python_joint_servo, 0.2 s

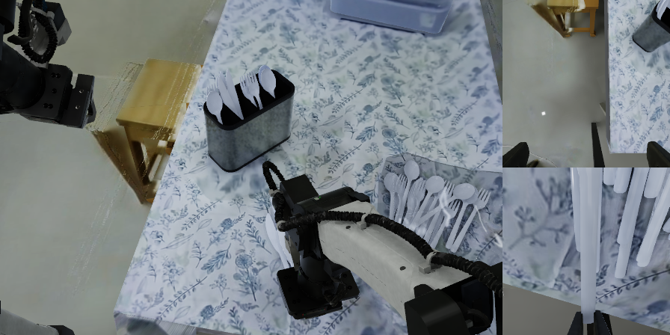R joints 34 83 50 -59 0 7, 179 -109 50, -3 -2 -100, 45 -89 0, 9. L joints 13 78 99 -83 5 11, 283 278 303, 48 2 -88, 2 -100 -2, 94. Camera -143 -79 777, 62 13 -78, 20 -98 0
right.servo_j([0.591, 1.448, 0.865, -1.026, -0.001, 0.127])
right.gripper.move(0.009)
left.servo_j([0.225, 1.360, 1.725, -1.443, 0.088, 0.187])
left.gripper.move(0.094)

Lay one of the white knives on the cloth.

right.servo_j([0.591, 1.423, 0.898, -1.058, -0.001, 0.128])
right.gripper.move(0.000)
